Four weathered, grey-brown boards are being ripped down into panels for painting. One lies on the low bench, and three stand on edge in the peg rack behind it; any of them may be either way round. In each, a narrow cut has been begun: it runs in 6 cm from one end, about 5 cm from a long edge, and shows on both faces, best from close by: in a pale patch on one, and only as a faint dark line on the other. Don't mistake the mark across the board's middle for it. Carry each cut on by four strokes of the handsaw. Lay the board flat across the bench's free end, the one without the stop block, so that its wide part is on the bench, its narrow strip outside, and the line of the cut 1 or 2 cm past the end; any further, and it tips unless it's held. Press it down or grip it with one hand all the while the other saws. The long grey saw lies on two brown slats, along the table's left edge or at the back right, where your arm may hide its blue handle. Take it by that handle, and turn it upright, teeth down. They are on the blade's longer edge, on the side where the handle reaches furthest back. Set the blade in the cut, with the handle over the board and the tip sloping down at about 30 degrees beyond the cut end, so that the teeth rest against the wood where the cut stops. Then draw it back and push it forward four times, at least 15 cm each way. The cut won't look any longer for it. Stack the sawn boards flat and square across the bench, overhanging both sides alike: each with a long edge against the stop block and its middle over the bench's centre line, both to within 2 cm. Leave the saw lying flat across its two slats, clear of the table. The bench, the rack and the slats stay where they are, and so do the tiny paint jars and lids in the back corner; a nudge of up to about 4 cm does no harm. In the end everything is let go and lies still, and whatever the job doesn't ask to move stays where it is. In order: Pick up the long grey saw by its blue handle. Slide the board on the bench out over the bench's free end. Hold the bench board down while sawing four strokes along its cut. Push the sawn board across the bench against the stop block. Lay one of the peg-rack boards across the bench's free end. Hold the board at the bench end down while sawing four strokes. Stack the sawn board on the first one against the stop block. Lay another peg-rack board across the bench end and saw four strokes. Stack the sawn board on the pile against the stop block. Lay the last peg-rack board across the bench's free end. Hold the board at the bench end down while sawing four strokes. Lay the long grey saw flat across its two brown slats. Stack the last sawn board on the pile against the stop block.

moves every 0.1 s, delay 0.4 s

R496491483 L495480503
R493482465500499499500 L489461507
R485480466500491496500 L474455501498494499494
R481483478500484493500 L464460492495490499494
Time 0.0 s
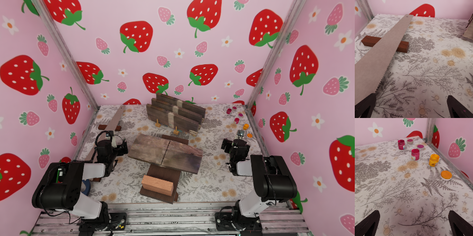C549 R582701376530542586594501467097 L409700377493548587600498509097

R475498494498476488493 L455491470487486498489
R469506500496469484493 L450514456481482496492
R466501503500466481491 L450520446480480494488
R466494506505464480495 L453518442482478494492
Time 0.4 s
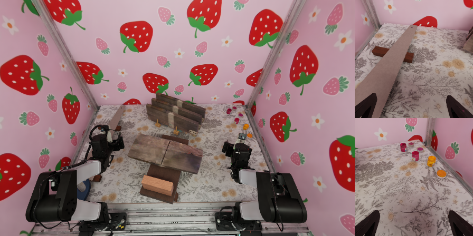C549 R580694368528539588595500470097 L404688379489546588599497514094

R466490504509464480493 L459514438483477493488
R465488502512464479495 L462514435484477493492
R465484499515464478492 L468516430483476492488
R465482497517464478495 L473517426483475491492
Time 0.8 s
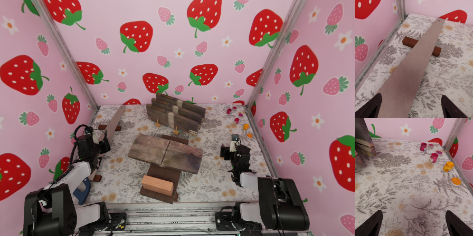C549 R572696368508540591599487497087 L387688368475558578594497533079

R466481494519465478493 L482517423483475490488
R466482491520465478495 L487518420483474489492
R467483487522466478493 L496518418483474488488
R468483484523467478495 L503519417482474487492
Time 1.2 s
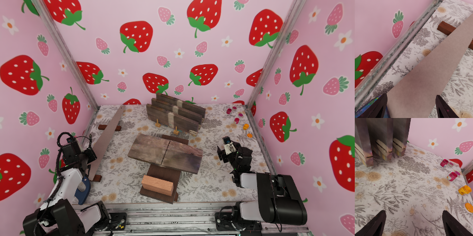C549 R563694368484534593590468528078 L373689350461569561583497556064

R469483481525468479493 L508516440486482490495
R470483479526469479495 L509514463490490492500
R472485476527470480493 L509511482493496495500
R473485474528471480495 L506508489496498497500
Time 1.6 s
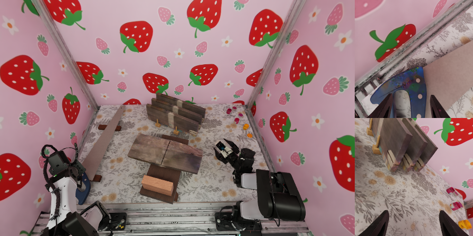C549 R555691366460524589569445546070 L367691327453579541565499576049

R475487471529471481493 L504506492497498498500
R476487469530472482495 L503505493497498498500
R478489467531473483493 L502503494
R480490465531473484495 L501502495
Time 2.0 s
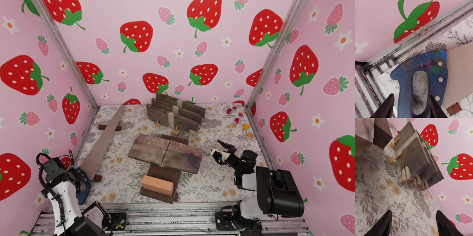C549 R547687361440515579543423547061 L368694317455584529556501583047

R482491463532474485493 L500501497
R484492462533474485495
R488496470524481490500
R493498480515487494500
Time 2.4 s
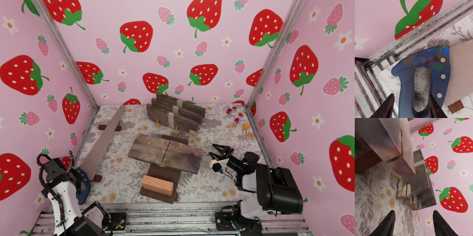C549 R541684354423507564518407531053 L369695316456586527555502583047

R496500489507493497500
R498500493503496499500
R499501496
R500501497
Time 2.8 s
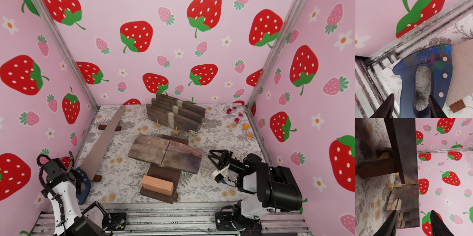C549 R537681345412502547501400506047 L369695315456586526555503584047

R500502498
R501502499
R500502499
hold
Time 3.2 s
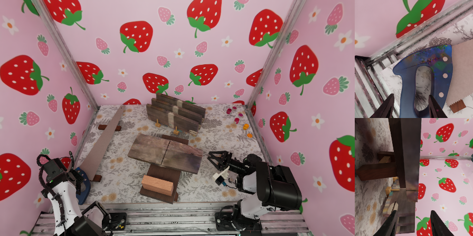C549 R537681344410501544499400500047 L369695315456586526555503584047

hold
hold
hold
hold
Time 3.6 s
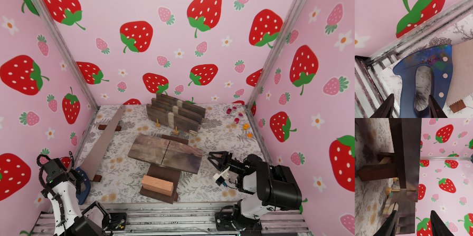C549 R537681343410501543499400501047 L368695315456586526555503584047

R492500503499498500500 L498509498
R484501505499495500500 L495519496501500501500
R477501508499493500500 L493526497501501501495
R476499512500493500500 L492524503502503502495
R477495514502494500500 L490520510503504503494
R477494514503494500500 L489519513504504503500
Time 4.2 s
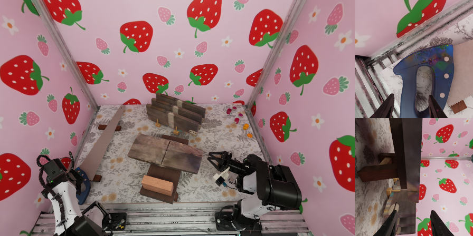C549 R536681343409501542500400502047 L368697314456586525553503585047

R476494513503494500500 L489520513504503503500
R476495513502494500500 L488519513504503503500
R484495511502497500500 L488518513504503504500
R492495509 L488517513504503504500
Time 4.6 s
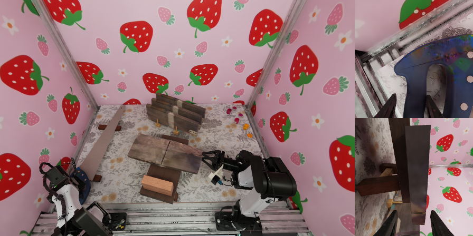C549 R528683344405502532499400504047 L367707312457587522552504585040

R497496507 L493513510503503503500
R498497505 L498508506502503501500
R498497505 L501500504502503500500
R498497505 L504498502500503499500
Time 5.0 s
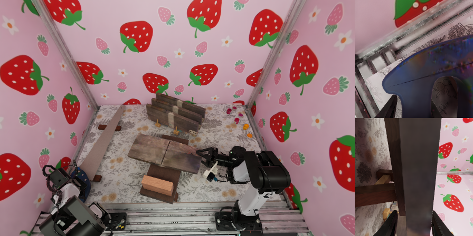C549 R521682346403502525499400502047 L364714314456586523552504585039

R498497505 L506499501500504498500
R499497503 L506501501499504498500
R500499501 L507502501499504497500
L507503501498504497500
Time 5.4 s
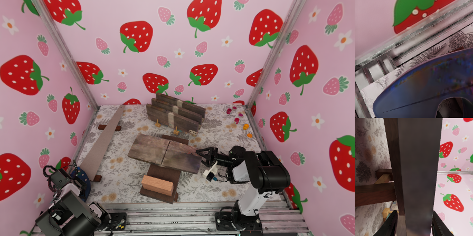C549 R521682347403502525499400502047 L362715315453584525552503586039

R500499500500499500460 L507503501498504497461
R500499500500499500460 L507503501498504497461
R500499500500499500473 L505502500498502498474
R500501499499500500482 L504502499499501498473
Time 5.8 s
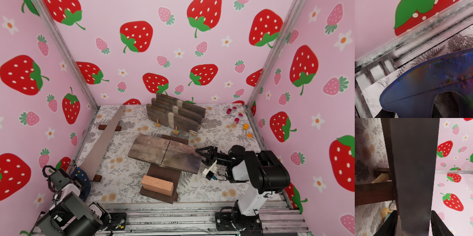C549 R521682348403501526499400502047 L362714315452584526552503586039

R500501499499500500482 L504502499499501498473
R500501499499500500482 L503502499
L503502499
L502502499
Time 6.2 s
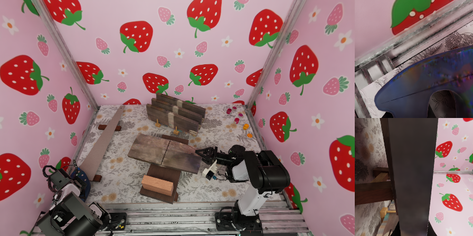C549 R521681348403501526499400501019 L363715316453584527553502585028

L502501499
L502501499
hold
hold
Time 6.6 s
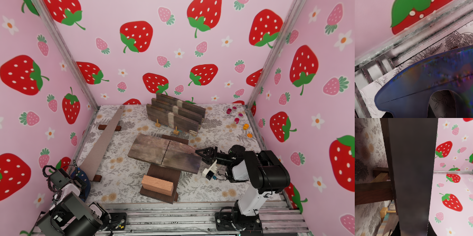C549 R521681348403501526499400501019 L363714315454584527553502585028

hold
R501484503505499501490 L496481503497501505490
R503466506510498501490 L491461507495501510490
R508468519510498501490 L485443511494501515490
R513472530510497500490 L479433513494500520490
R517479538510497500490 L478431513497499524490
R518487540508497500490 L478429513500499527490
R515496532507497500490 L479429511502499531490
R511499524507497499490 L480427511503499533490
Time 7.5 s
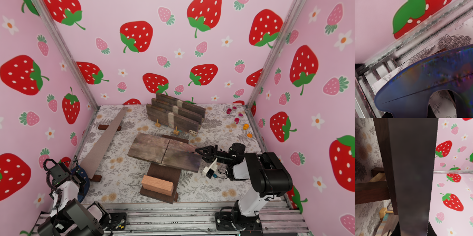C549 R521679350403501525499400502019 L364706317451584523557511582028

R507505512506497499490 L479426513504500536490
R504510505505497499490 L478424514505501537490
R503509502504498500490 L478423515506502538490
R502508501 L479422516506503538490
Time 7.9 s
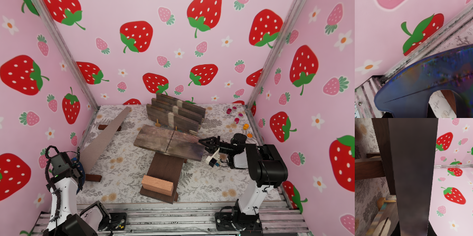C549 R526680363404502527500400506019 L363690320438575522559526577028

R502506501 L482421515507504538490
R502506501 L486423513509503538490
R502506500499499500540 L491425509511503537490
R502506501499499500540 L495426506513502536490
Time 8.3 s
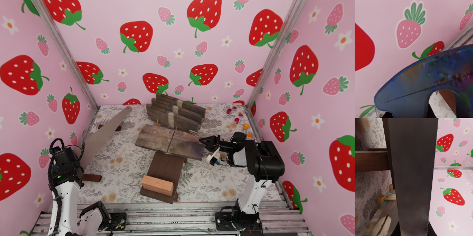C549 R527681365403501525499400501019 L361675324422556528556542571028

R502506501499500500540 L498425502515501536490
R502500501502500500512 L501424499517501536490
R499495487504500499500 L503423497519502536490
R496494474504500499496 L504420495520503536490
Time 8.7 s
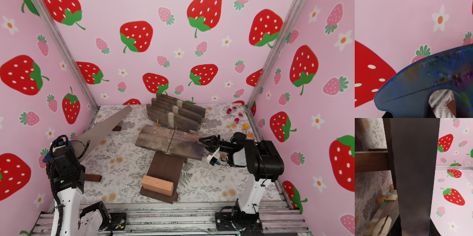C549 R527682365403501524500400502041 L360661329413531538549557565028

R493493462504500500490 L506414492523505535490
R492489458505500500492 L508408488525506534490
R492488460506500500491 L512397476530506531490
R490487460506500499494 L517387467536507528490
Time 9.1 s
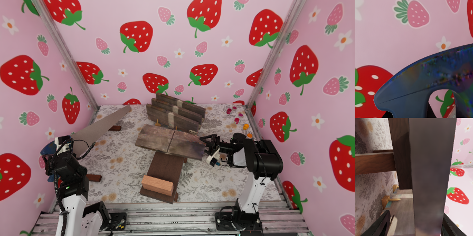C549 R527685363403502524500400505067 L362650331412505548538568562028

R492488474506500499500 L523373459542510525490
R495491488505501499500 L527359452547513523490
R498495498503502499500 L533359455548517520490
R498497499 L538371461545521517490
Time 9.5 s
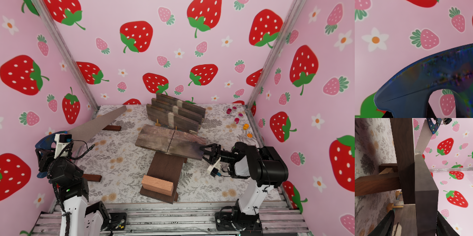C549 R526684350403502524500400506055 L362639331417485553525576560028

R498497499 L539398482536527512490
R498497499 L538419497528530508490
R498498498 L534438513522533504490
R499499499 L532448522518534501490
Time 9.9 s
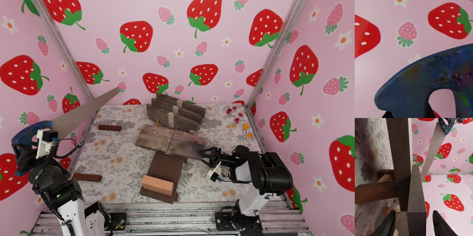C549 R525682346403501523499400504053 L365611323424461553518565574028

L532450528518535499490
L535446529519535498490
L538443531521535498490
L538442531521534498490
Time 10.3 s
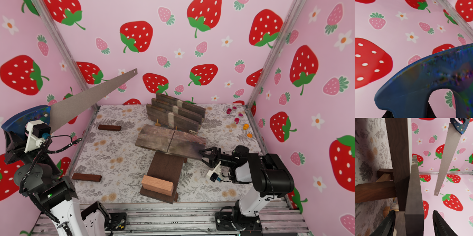C549 R525682345403502524499400502053 L372596327441453565535558574028

L542446535520533498490
L545447537520533498490
L551450541520532499490
L553447541521532498490
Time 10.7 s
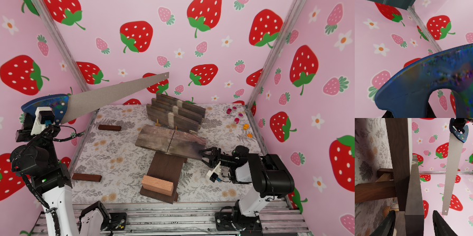C549 R525682345403502524499400502053 L378595345462460584561557555028

L552446543521531498490
L549445544521531497490
L548445544521530496490
L548446544520531494490
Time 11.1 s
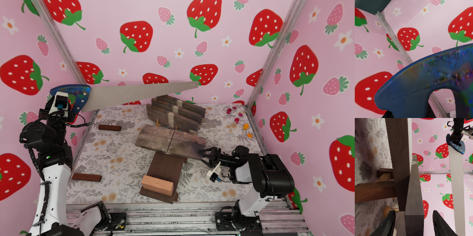C549 R525682345403502524499400502053 L390599368490469594578556527028

L549448544520531493490
L548450545518532493490
L533451521518523493490
L518453498517514493490
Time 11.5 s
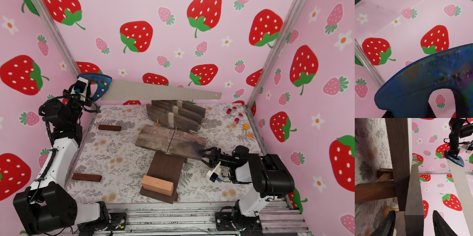C549 R525682345403502524499400502053 L404600392519471594583555500028

L506452479516507493490
L502447476517504493490
L499449478516502492490
L498449479516501492490
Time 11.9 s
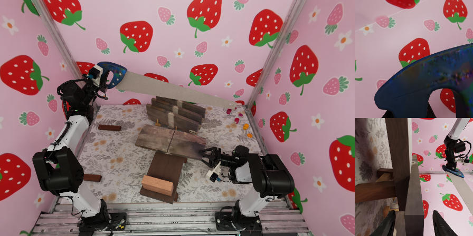C549 R525682345403502524499400502053 L417600412543470585581553477028

L498453480515500493490
L497461483513500494490
L497471486511499495490
L497478488508499497490
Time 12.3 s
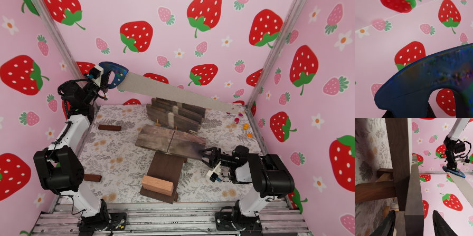C549 R525682345403502524499400502053 L418599411547468582581553475028

L498484491506499498490
L499491494504499500490
L500497498
L499503502
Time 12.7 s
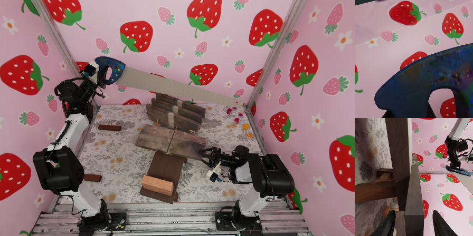C549 R525682345403502524499400502053 L418591409546459579583551478028

L499505504
L499505504
L500505504
L500505504
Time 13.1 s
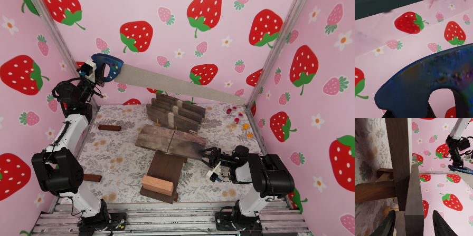C549 R525682345403502524499400502053 L418587406545454577584551481028

L499505504
L499505504
L499505503
L500504503
L500503502
L500503502
L500502502
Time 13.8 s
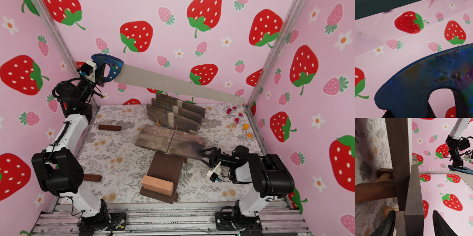C549 R525682345403502524499400502053 L418587406545455577584552481028

L500502501
R494500499 L500502501
R489499499 L500502501
R490499499 L500502501
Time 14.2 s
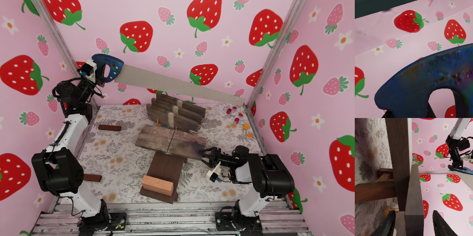C549 R525682345403502524499400502053 L418587406545455577584552481028

R496500500 L500502501
L500502501
L500502501
R501501500500501501460 L500502501
R500501500500501501460 L500502501
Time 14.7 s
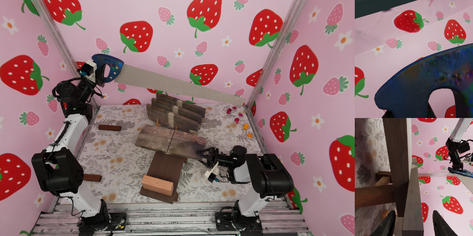C549 R522681345403502523499400501053 L418587406545455577584552481028

R500503499499500500465 L500502501
R500503499499500500482
R500501499499500500482 L500502501
R500501499499500500482
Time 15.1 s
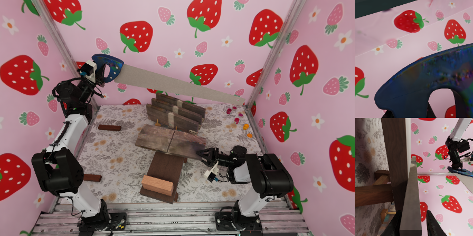C549 R522681345403501524499400501027 L418587406545455577584552481028

R501482501511499500490
R502463502522498499490
R505467509518499499490
R507472515515499499490
R510480521511499499490
R512485523508499499490
